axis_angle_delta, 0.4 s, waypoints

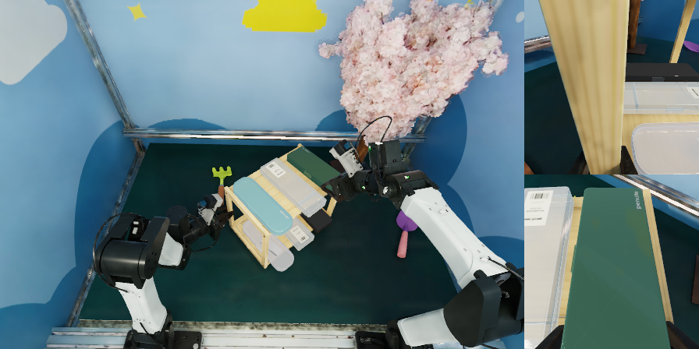R 378 -154 253, 56 49 -66, 63 -77 -4, 72. L 363 155 105, 63 -76 -16, -77 -64 1, 18. Camera -129 56 877, 64 -1 -77, 1 -100 1

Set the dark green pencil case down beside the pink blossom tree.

right position: 0.4 -0.3 1.8; rotation: 0.05 -0.99 -0.16 3.6; gripper: 5.8
left position: 0.0 0.0 0.0; rotation: -0.61 0.63 0.47 0.8; gripper: 0.0
